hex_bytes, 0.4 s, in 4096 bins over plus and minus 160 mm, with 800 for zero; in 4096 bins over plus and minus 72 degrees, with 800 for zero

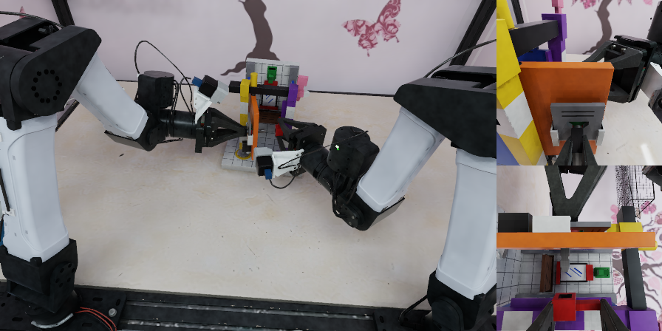R 85 407 540, -53 -1 85, 1 -100 0, 40. L -8 415 544, 99 14 6, 6 -1 -100, 10. Camera 543, 2 69 72, 100 -3 0

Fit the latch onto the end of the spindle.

8027F68027FE8027FDFFF800800800800800800FFF
